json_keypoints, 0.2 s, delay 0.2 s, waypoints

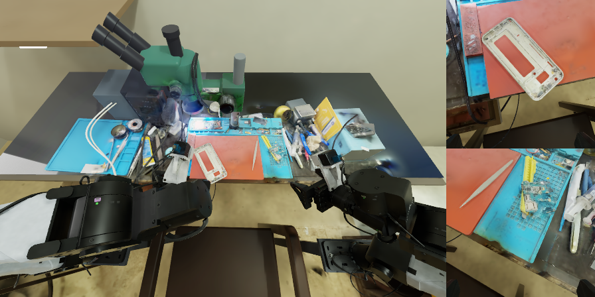R 199 -244 98, 64 33 -69, 45 -89 -1, 94. L 174 95 138, 59 -15 -79, -20 -98 3, 90. Camera 53 -2 541, 48 2 -87, 2 -100 -1
{"right": {"points": [121.8, -284.0, 180.5, 173.2, -193.0, 98.5, 224.5, -294.7, 96.9]}, "left": {"points": [103.7, 112.6, 232.9, 163.3, 40.9, 139.4, 185.5, 148.9, 135.8]}}

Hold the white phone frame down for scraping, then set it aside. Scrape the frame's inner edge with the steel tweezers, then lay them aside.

{"right": {"points": [122.5, -283.9, 181.4, 173.2, -193.1, 98.7, 224.8, -295.0, 97.3]}, "left": {"points": [100.9, 121.8, 225.7, 162.1, 55.3, 129.3, 181.6, 164.0, 130.0]}}
